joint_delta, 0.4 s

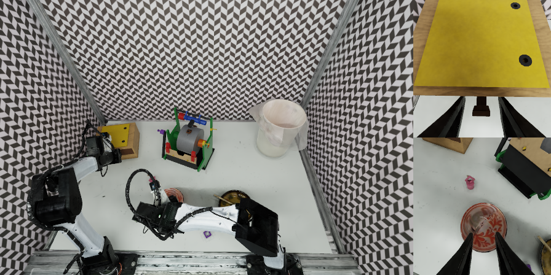R joints 77 110 81 -36 37 39, 198 100 112, 66 18 -73, 42 -89 16, 37. L joints 13 103 60 -6 2 2, 448 405 67, 64 11 -76, 18 -98 0, 56. Camera -103 -68 887, 63 2 -78, 1 -100 -1

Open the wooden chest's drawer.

R513568601420473502501 L501504502497503504499
